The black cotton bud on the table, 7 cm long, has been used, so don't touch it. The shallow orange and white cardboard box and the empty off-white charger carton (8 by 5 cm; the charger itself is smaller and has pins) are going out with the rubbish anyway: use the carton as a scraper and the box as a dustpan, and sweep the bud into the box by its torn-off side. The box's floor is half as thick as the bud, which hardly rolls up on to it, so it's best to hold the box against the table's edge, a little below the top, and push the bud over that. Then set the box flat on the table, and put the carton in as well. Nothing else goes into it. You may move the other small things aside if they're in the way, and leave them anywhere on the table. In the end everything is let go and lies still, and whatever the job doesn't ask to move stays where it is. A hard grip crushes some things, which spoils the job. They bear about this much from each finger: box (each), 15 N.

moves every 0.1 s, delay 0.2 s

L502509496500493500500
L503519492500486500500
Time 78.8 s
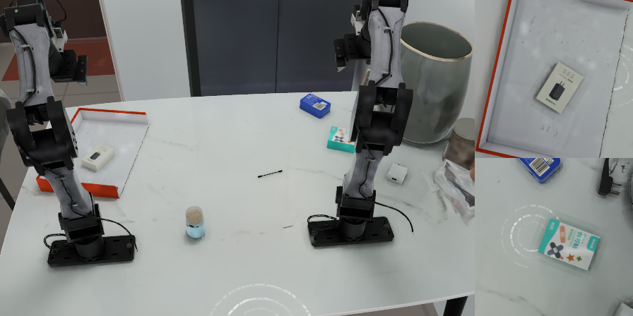C542 R569664510496588548600502506092 L393666499499589545600498506092

L506532484501474501500
L507535480503465502500
L505538478505457504493
L500540480507451504493
L498543481507447504493
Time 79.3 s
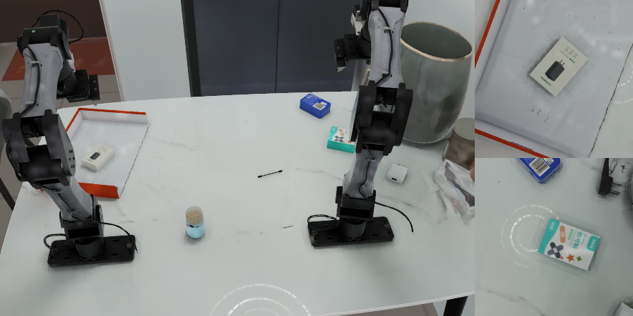C542 R569664510496588548600502506092 L398679493490592539597499526091

L496544481508445504500
L496543480508444505495
L497543478508444505500
L497543477507445506495
L498544475506447506500
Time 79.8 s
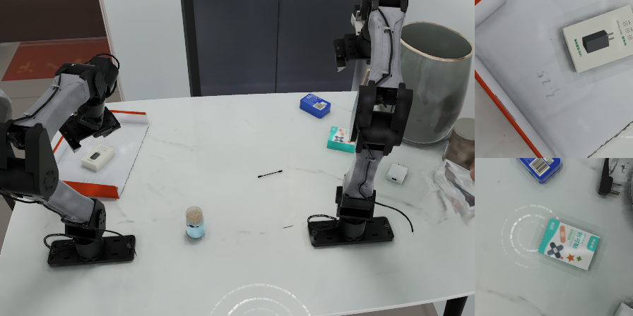C542 R569664510496588548600502506092 L403700483467591527569504572081

L497535478506455506500
L496526481506463505500
L495512488506475505500
L493504491504485505500
L493499493501492505500
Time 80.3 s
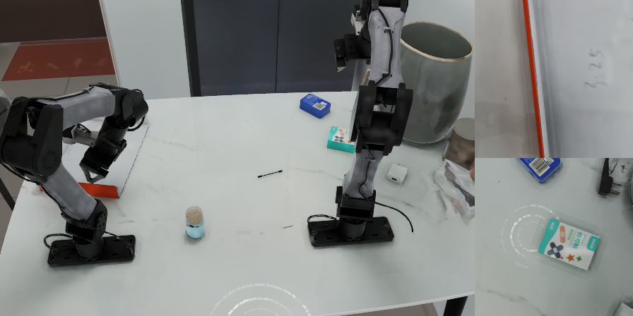C542 R569664510496588548600502506092 L405717477455589509524502597078

L492498492499496505500
L491497491497498505500
L491497491496499505500
L492498491496500505500
L493498491495500505500
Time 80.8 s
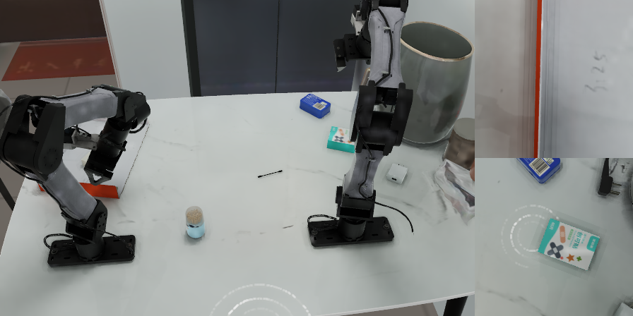C542 R569664510496588548600502506092 L406718477455589509514496599078

L494499491496501504500
L496499494497501502500
L498499496
hold
hold
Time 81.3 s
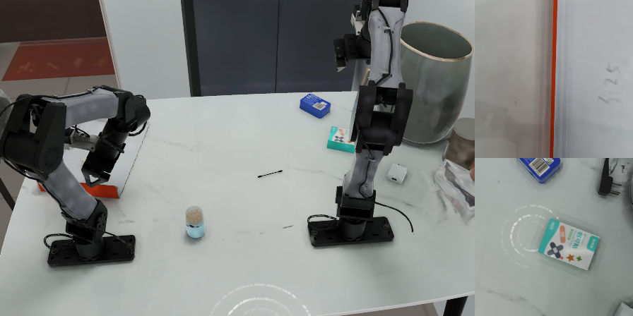C542 R569664510496588548600502506092 L404718475451587506513500599078

hold
hold
L499509502
L497518503
L497527505
L498529511503500498500
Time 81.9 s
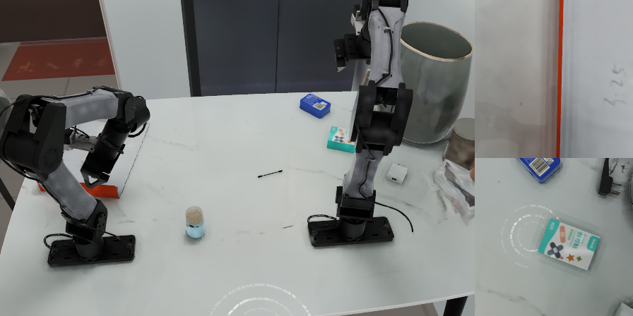C542 R569664510496588548600502506092 L403719474450586505514502599078

L499527514504500498500
L500525514504500498500
L501521513504501498492
L501519512504501498492
L500518511504501499488
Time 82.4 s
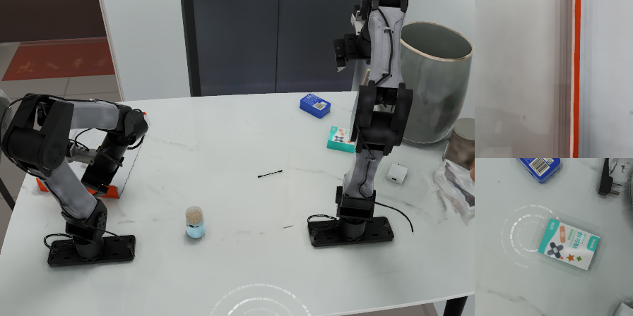C542 R569664510496588548600502506092 L401728473450586503514504599076

L500519509504500499492
L501514509503500499482
L501509509503500499486
L502505510503500499492
L501504509503500499500
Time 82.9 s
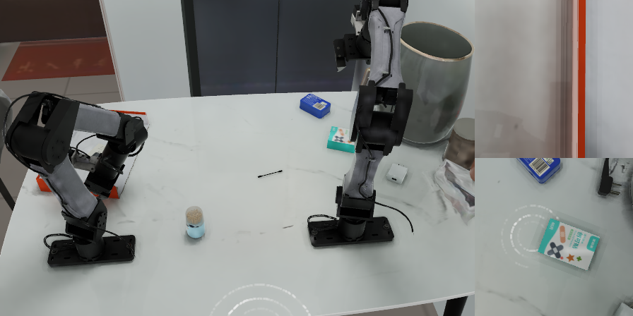C542 R569664510496588548600502506092 L401733473450586504514504599053

L501504507
L501504507
L500503505502500499487
L500502504501500499487
L500501502501500500493
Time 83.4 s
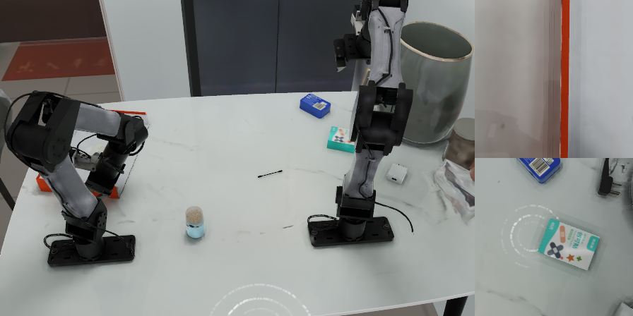C542 R569664510496588548600502506092 L401734474451587506514501599046

hold
hold
hold
L500500499499500500487
L500500499499500500487
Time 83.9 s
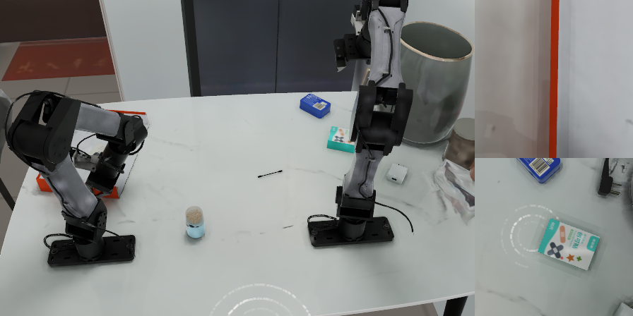C542 R569664510496588548600502506092 L401734475451587507514500599037

L500500499499500500493
hold
hold
hold
L501499500500500500481
L501499500500500500481
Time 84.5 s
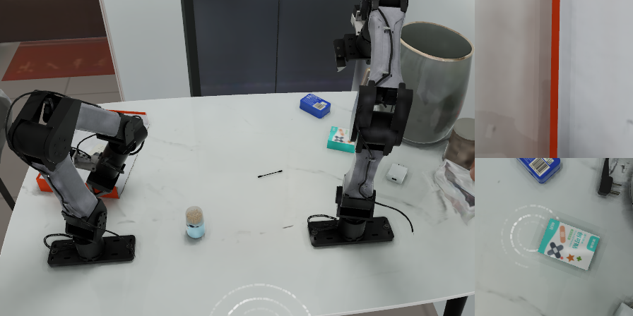C542 R569664510496588548600502506092 L401734475451587507514501599025

L500499500500500500492
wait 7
L500492501
L500484503
L500472506501500500500
L500463509503500499500
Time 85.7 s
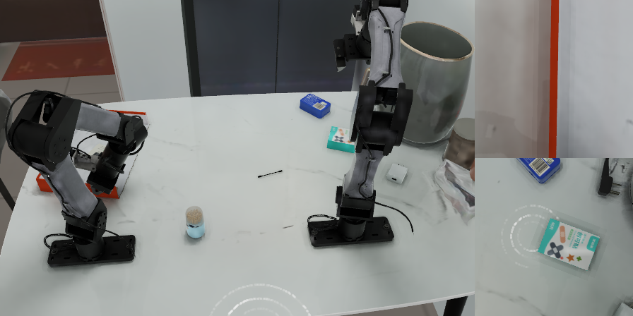C542 R569664510496588548600502506092 L401734475451587506514501599003

L499464509504500499500
L498469507
L498480504
L498487503
L499491504
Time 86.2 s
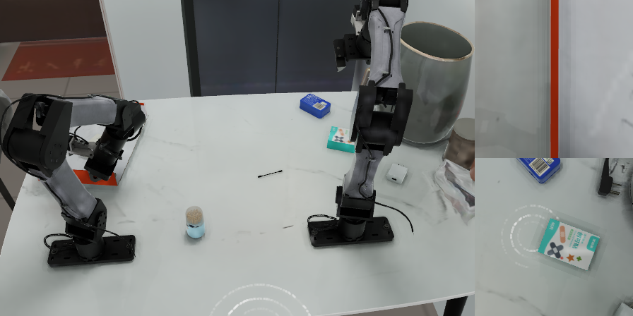C542 R569664510496588548600502506092 L401724477451587507515500599003

L499492506504499499500
L500492507505499499500
L500492508505499499500
L501493507505499499500
L500495506503500500500
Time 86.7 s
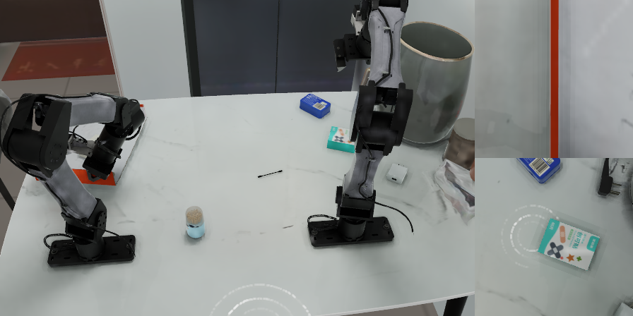C542 R569664510496588548600502506092 L401723477451587506515502599003

L500498503
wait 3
L511500507501506500500
L523500512501512500500
R490504502499500501500 L541500520501521500500
R481509505497500501500 L554502526501527501500
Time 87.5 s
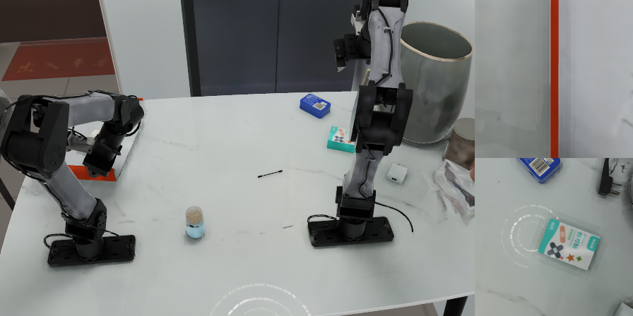C542 R569664510496588548600502506092 L402721478452587509516498599003

R466517509495501503500 L561504529501530501500
R457522512494502503500 L563505532502531500500
R452526515493505503500 L564504533503532499500
R451526517494507503500 L566504534503533499500
R451526518494509503500 L568504535503534499500
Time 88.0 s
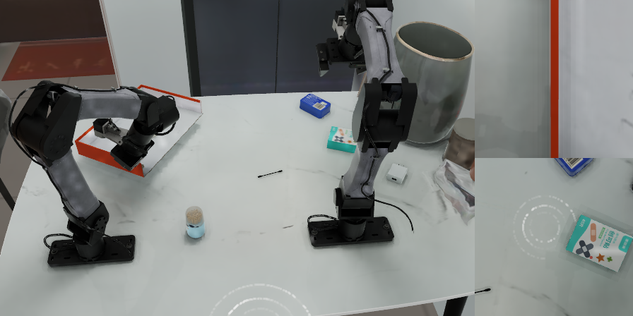C542 R556669512490590542599506511092 L422721487457587526550499586003

R451526518494509504500 L569504535503534499500
R451526518494509504500 L570505535503535499500
R450526518494508504500 L571505534503535499500
R448525518494508503500 L570510533503533498500
R446523519495507504500 L568514531502531497500
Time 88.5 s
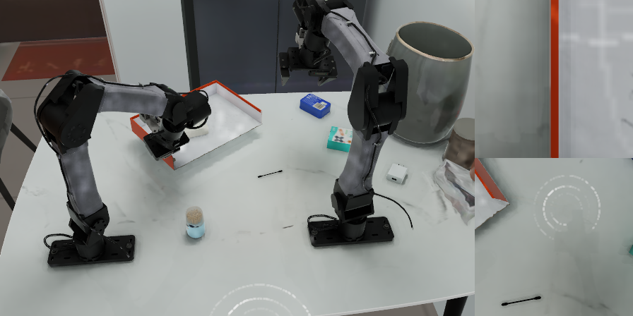C542 R534681517486594531599512508092 L446721498471586541581499559003

R445519520496507504500 L555524523502523497500
R445516521497507505500 L544532516501515496500
R445517519497506505500 L532533509501509495500
R445519517495505506500 L525531506501506494500
R452526513493504504500 L520522504501504493500
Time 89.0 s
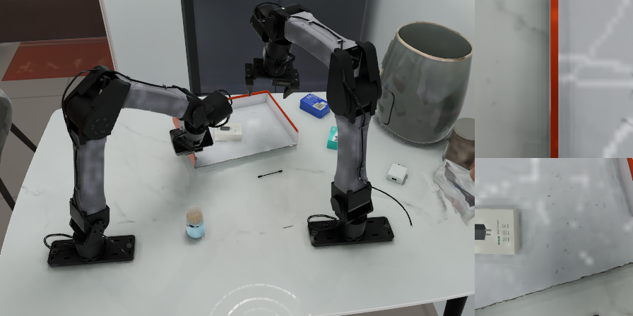C542 R513693523484596521599515503092 L461727506480585549594503534003

R458531511492504502500 L516518500500503494500
R472537506491504499500 L513516497499503495537
R481539502490503497500 L512516496498503496537
R489539500490502496500 L510515492502503499520
R492538500490501495500 L509514488507503503500
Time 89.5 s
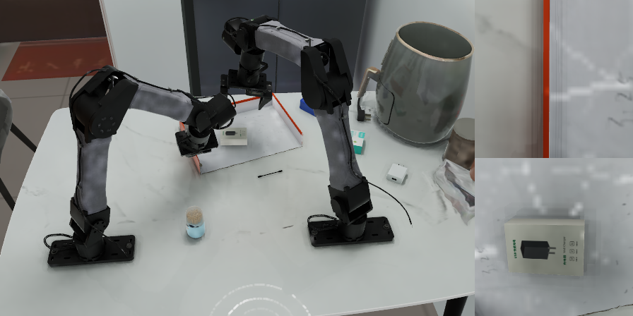C542 R498708528485598512599515498092 L465729509484584552595498532029

R495536498491501495500 L507512486512502506500
R497534496491501495500 L505508489517500508500
R499529495492501495500 L502508493518498508500
R500526494493501495500 L499509495518497508500
R499517495495500497500 L496509498513497505500
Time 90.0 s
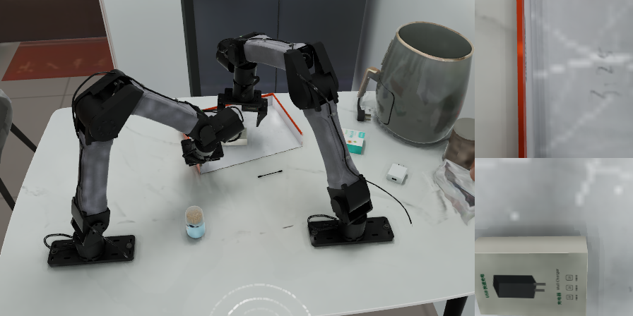C542 R497723529492600501600508496092 L468731505483577562596500527039

R499509496496500498500 L495508500508497503500
R499504496 L496506501505497501500
R499503496497500499500 L497507500503498501500
R499503496 L497509499
R499503496 L497510499
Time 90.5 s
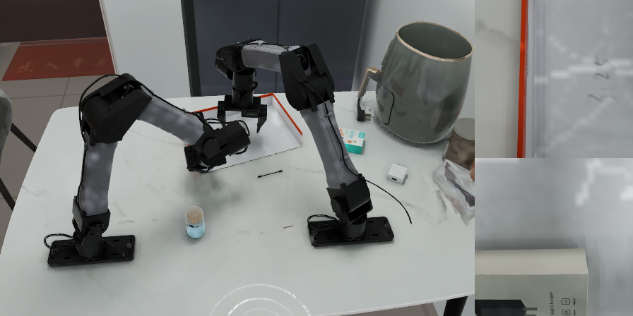C542 R497728528494600498600506495092 L469731504478567571596501529039

R499502496 L497509498
R500500496 L498506498
R501499495 L500502498
R501499495 L500501499
R501500496
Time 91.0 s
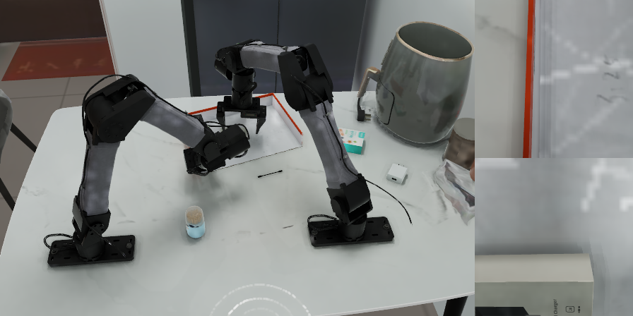C542 R497729529494600497600506495092 L468733504476566571595502530039

R500500497
hold
hold
hold
hold
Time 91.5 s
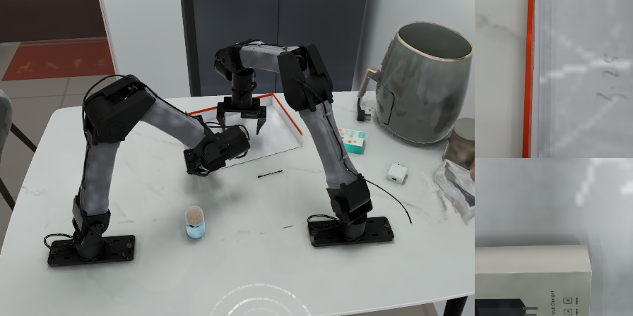C542 R497729527495600495600505495092 L468733504477566571595501530039

R496499501500499500500 L496501501499499500500
R493499502500498500500 L492502502499497500500
R489499502500496499500 L489503502500496500500
R488500501500495499500 L488503502500495500500
R490501500500495499500 L489503503500496500485
R493502499499495499500 L492501504500497499485
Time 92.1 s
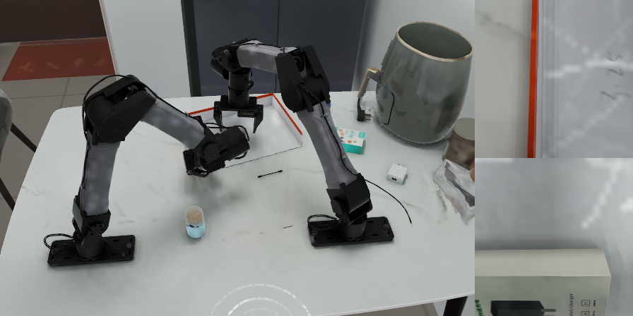C542 R494728529495600496600505497092 L467734504476566571595502531039

R497501499499496499500 L495500503500498499473
R500501500500497499500 L497499503500498499480
R502501499500497499500 L498498503500498499491
L498498503
L498498503
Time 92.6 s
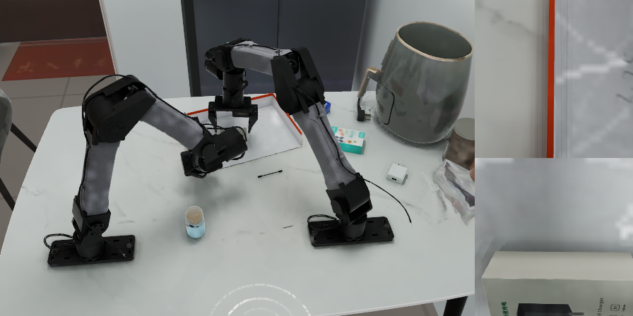C542 R491729529495600495600505499092 L465734504474566570595502533003

L499498502
L500498501
hold
hold
hold
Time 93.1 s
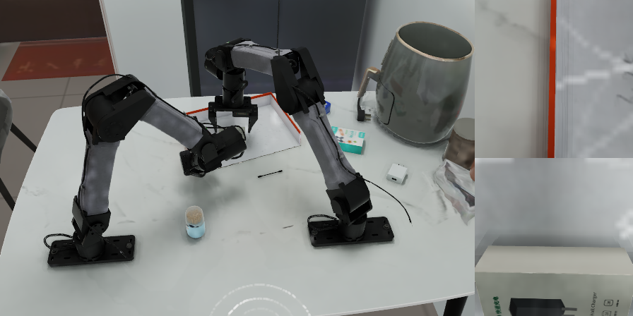C542 R491729529495600495600505501092 L464734504474566570594501534003

hold
hold
hold
hold
hold
hold
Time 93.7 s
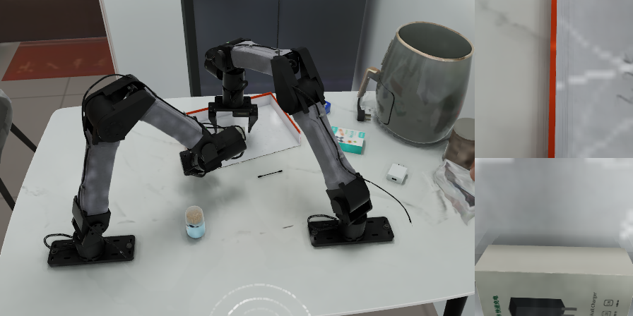C542 R491729529495600495600505502092 L464734504474566570594501534003

hold
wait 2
R498498503
R496498505501500501500
R497504504500500500500
R497510504499500499500
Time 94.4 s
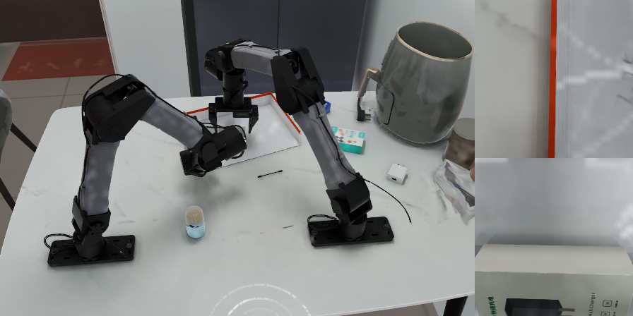C542 R491729528496600494600505502092 L464734504473566570594501534003

R498516503498500498500
R498520502497500498500
R499519502497500498500
R499517502498500498500
R498511503
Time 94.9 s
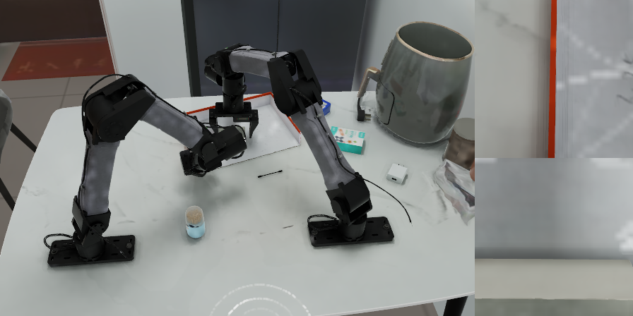C542 R492734527498600490600502502092 L464734504473566570594501534003

R497506504
R497503505
R497502505
R497502505501500500484
R497502505501500500484
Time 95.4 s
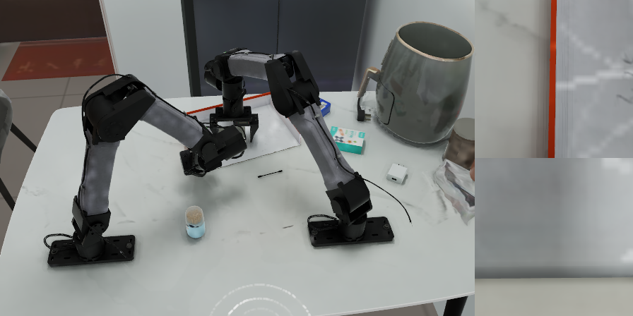C542 R492737527500599488600500502092 L465734504474566570594501534003

R497502505501500500491
R498501503
R499501502
R499501502
R499501502
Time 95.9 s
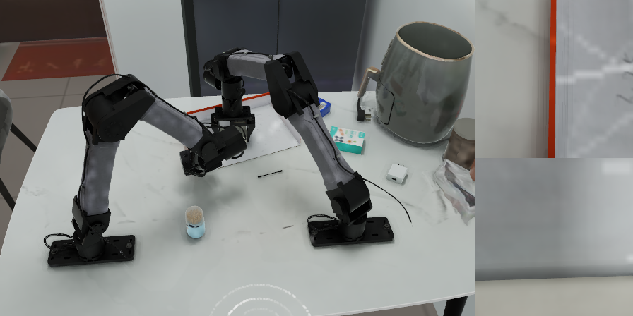C542 R492737527500599488600500502078 L465734504474567570594501534003

R499501502
R497488503503501502500
R495474505506501504500
R498454501509501508500 L499489503501500499500
R500435498513500511500 L498478506501500498500
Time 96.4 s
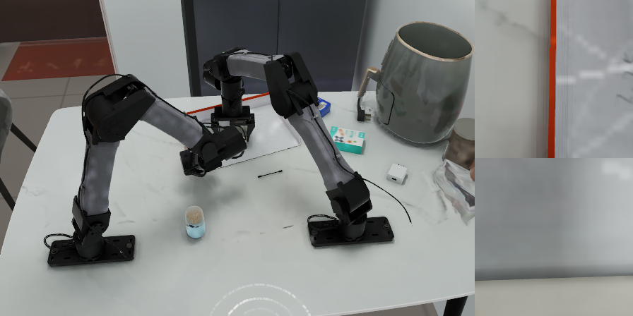C542 R491737528500599489600500502078 L465734504474567570594501534003

R505427493515501512500 L498470508502500497500
R508430490515501512500 L498466509502500497500
R506453493510501508500 L498478505
R503476497506501505500 L499489502
R500490500503501503500 L499497500
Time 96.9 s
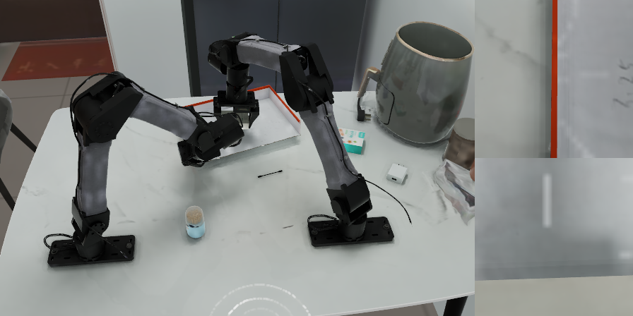C542 R493720525492600500600508502078 L464726507476566571594497535003

R500493500503501502500
R501492500503501502500 L501498502
R501492500502501502500 L501498502
R501491500502501502500 L501498502
R500489501503501503500 L501498502
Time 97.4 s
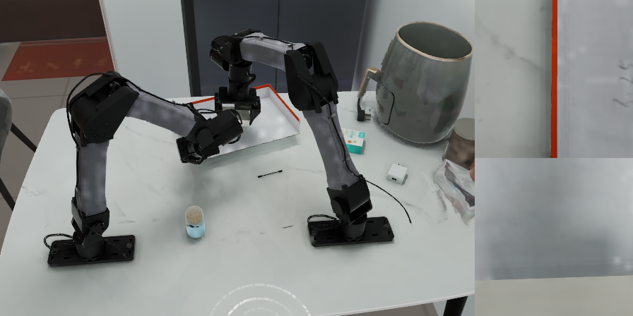C542 R493718525490600501600510503078 L464725506475567570594498534003

R500490501503501502500 L501498502
R500493501 L501498501
R500497501 L501499501
L501499501
hold
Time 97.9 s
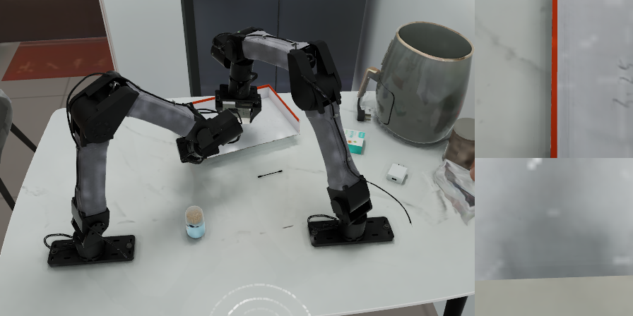C542 R493715524488599504599511503078 L463725507475567570594499534003

L501499501
R512501494503498500500
R523500488506496500500
R538497478511494501500 L497498511501501499500
R544490479517491503500 L493498521501502499500
R543491478521490504500 L486498537501504499500
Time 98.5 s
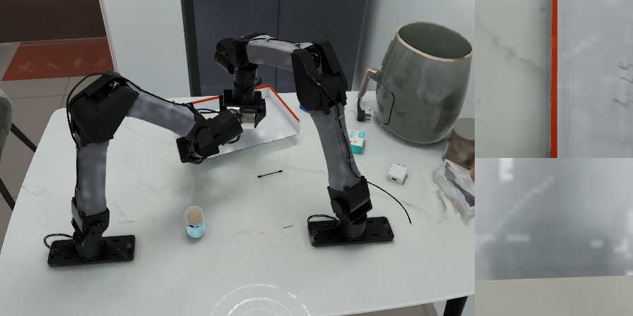C542 R498717519490599504599510503078 L463724507475567570594499534003

R540494479524489504500 L483499546500506500500
R529500477524487503500 L481501557500510500500
R522502475524487502500 L481503564500513500500
R513503475524487502500 L483504571500515500500
R506503471524487502500 L486505576500516500500
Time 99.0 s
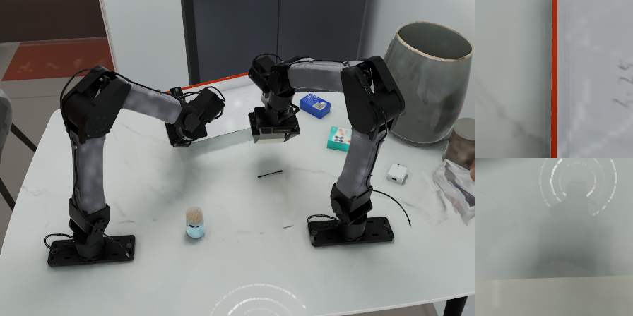C542 R517716502486596524598511515078 L454722524475566571594498535003

R504504470523488502500 L491507580501518499500
R504504471523490501500 L492508580501519499500
R504509477520493501500 L491508579501519498500
R504514482517496501500 L492508579501519498500
R504518492512501501500 L492509578501518498500
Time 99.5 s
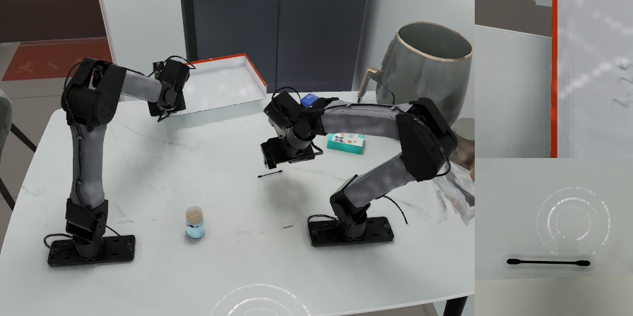C542 R522720484477586545593506536078 L439720554481565573597499526003

R502519499508503501500 L492511577500518498500
R499510505506504502500 L496518568499517498500
R496502507505503503500 L498527559497516498500
R494497507504502503500 L505541545495514498500
R495497506503501503500 L511550536494512498500
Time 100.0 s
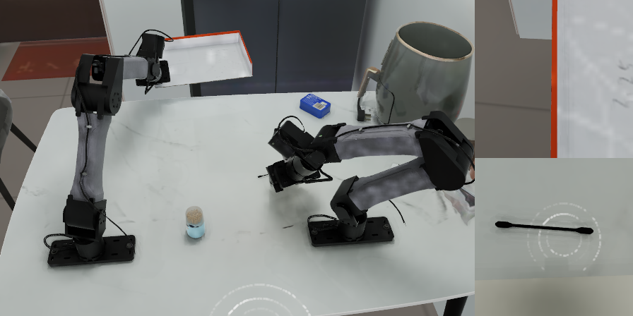C542 R525728479477582553592501539078 L429716586489561579599498515003

R496498505 L515557521493510498500
R497499504 L515558512494508498500
R498499504 L513553503495507497500
R499500503 L512547501497506497500
L512534502499505496500
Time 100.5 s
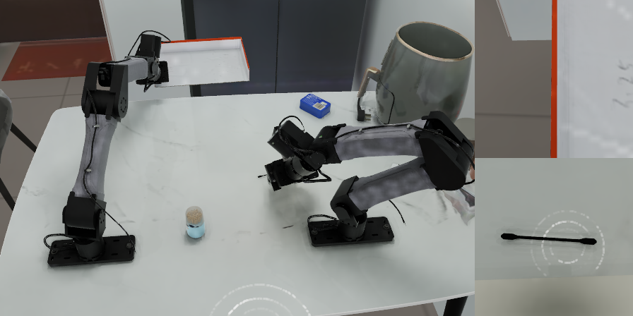C542 R523727480475580555592503538078 L427728598493564577600500510003

L512528503500505496500
L512527502500505496500
L512528501499505496500
L512528501499505496500
L512529501499505496500
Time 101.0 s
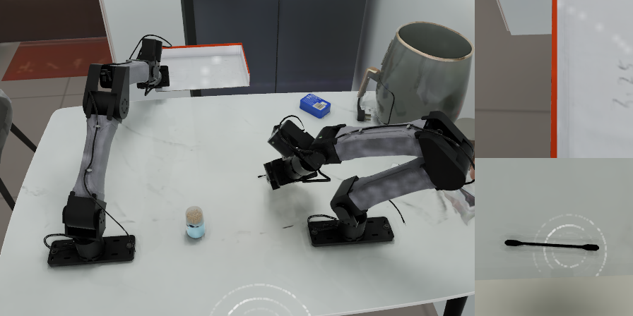C542 R523726480474579556592503538078 L427730598493564576600500509003

L510527496499504497500
L508520491499503498500
L506508489
L506495492502502498500
L506486494504501498500
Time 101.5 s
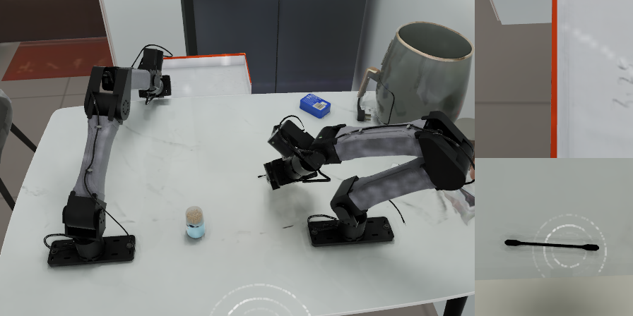C542 R523726480474579556592503539078 L429740596497567574600498506003

L505486488
L505487488
L504488490
L504489493
L504490493
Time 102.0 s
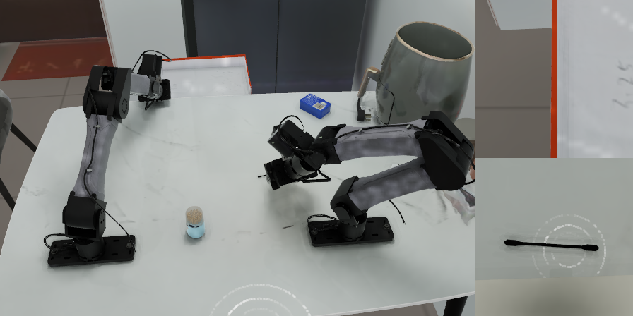C542 R523726480474579556592503539078 L429741594497564577600498505003

L504489493
L504489493
L504490494
L504490496
L504491498
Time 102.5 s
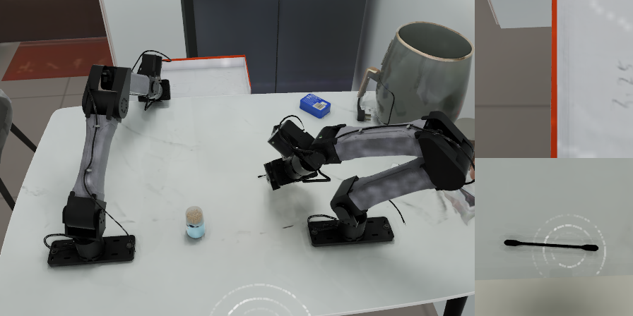C542 R523726480474579556592503539078 L428740593497565576600497506003

L504491498
L504491498
L503492498
L503493498
L503495498
L503500499
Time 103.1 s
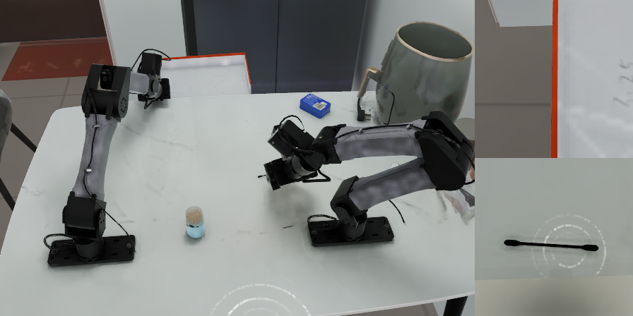C542 R523726480474579556592503539078 L429739593498565576600496506003

L502503499
L502505499
L502505499
L501505499
L501504499
L501504499
L501504499
L501504499
L501504499
R495507507505501502500 L502504499
R490514515510502504500 L502504499499502501500
R487518520512502505500 L502504499
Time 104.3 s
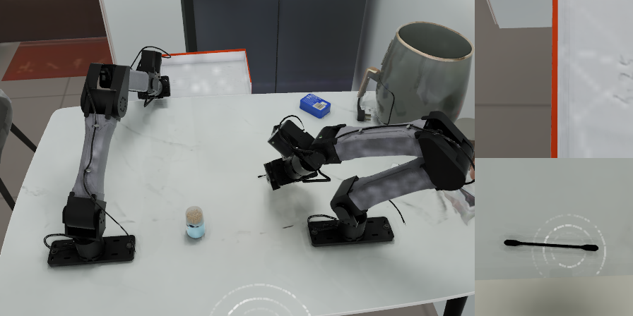C542 R523727480474579556592503539078 L429737593498565576600496506003

R482513524513502508500 L502504499499503501500
R478504526512501510500 L502504499
R478501525510500510500 L502504499
R481501525507499507500 L501504499
R482502525505498505500 L501504499
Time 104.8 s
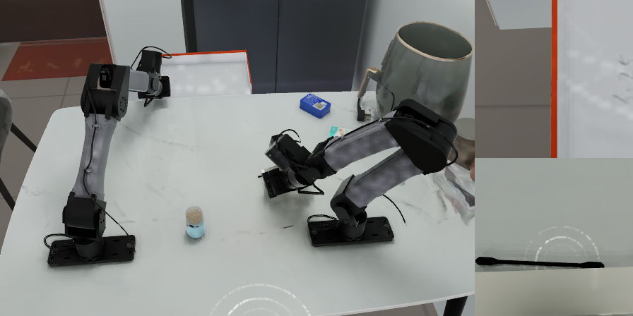C542 R521736486476574563593500536078 L429737593498565576600497505003

R481503527503497504500 L501504499
R479503527501496503500 L501504499
R476504530500495502500 L501504499
R475506532500494502500 L501504499
R475508535499494501500 L501504499
